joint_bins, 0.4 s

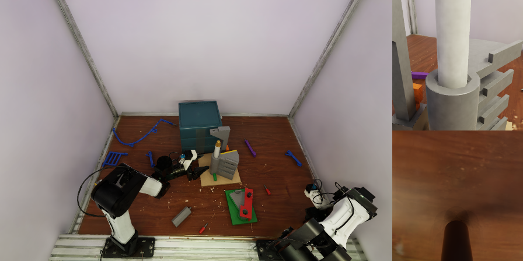R joints -60 58 42 -69 -7 -67, 101 -429 90, 14 -1 -99, 14 -99 3, 44. L joints -31 103 32 70 38 1, 314 9 149, 38 -92 -3, -92 -38 1, 63. Camera -110 35 874, 64 1 -77, 2 -100 0

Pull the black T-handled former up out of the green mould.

127 129 125 129 128 128 0 128 128 128 128 128 128 165
